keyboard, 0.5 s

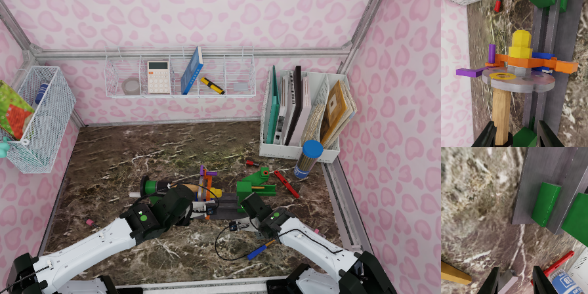R 144 913 320, 4 91 42, -16 -41 90, 35. L -100 786 340, 27 73 63, 4 64 -76, 42. Camera 979, 0 82 57, 100 0 0

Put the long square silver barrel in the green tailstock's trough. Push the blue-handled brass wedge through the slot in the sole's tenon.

R> d42 r10 s16 k9 e10 j1 z10 L> d47 f28 s42 k7 q5 l9 x1
